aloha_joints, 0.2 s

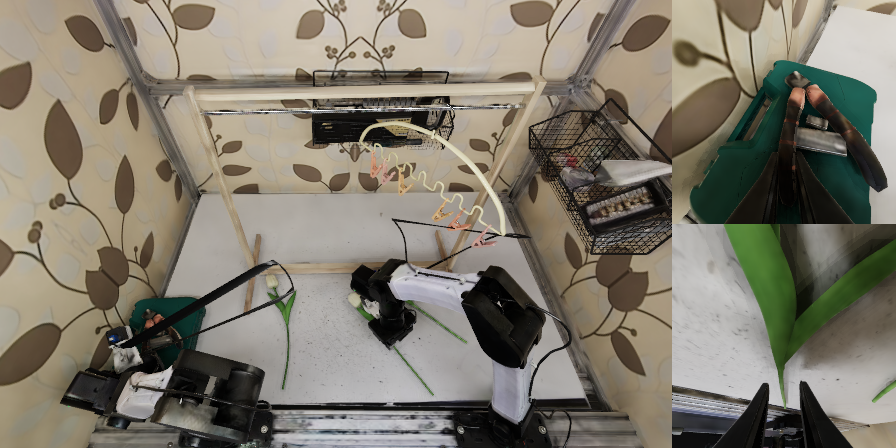R joints 47 112 73 -65 -2 13, 196 -86 31, -19 -14 -97, 56 -83 1, 31. L joints 80 62 19 -13 40 41, 144 516 74, 70 32 -63, 44 -90 3, 18. Camera -125 53 892, 64 1 -77, 0 -100 -1
[1.405, 1.090, 0.338, -0.225, 0.695, 0.722, 0.20, 0.825, 1.963, 1.282, -1.128, -0.038, 0.225, 0.33]

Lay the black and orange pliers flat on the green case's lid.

[1.398, 1.127, 0.327, -0.154, 0.688, 0.726, 0.00, 0.824, 1.981, 1.253, -1.047, -0.047, 0.241, 0.33]
